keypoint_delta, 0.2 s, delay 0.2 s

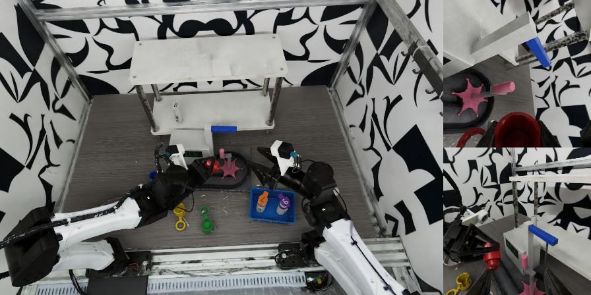R 84 657 374, -81 2 59, 59 5 81, 56. L -56 730 397, 54 32 78, 52 -85 -1, 39. Camera 933, -2 85 53, 100 2 0

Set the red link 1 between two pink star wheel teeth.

R498512499495508488496512498 L579575496435545528405467539
